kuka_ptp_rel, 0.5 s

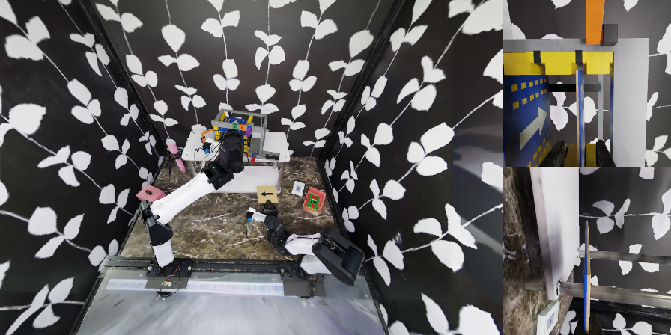R joints 50 76 11 52 46 -81, 286 -151 134, 99 6 -16, 16 1 99, 3. L joints -51 106 114 -5 -60 -88, 425 27 466, 99 17 0, 0 0 100, 24. Camera -125 -57 908, 64 0 -77, 2 -100 2

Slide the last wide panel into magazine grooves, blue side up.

R: PTP_REL {A1 -5.56, A2 -18.43, A3 8.11, A4 -26.33, A5 -16.16, A6 4.89}
R: GRIP(0.0)
L: PTP_REL {A1 -5.04, A2 -7.72, A3 -14.38, A4 11.18, A5 -0.32, A6 -0.99}
L: GRIP(55.9)
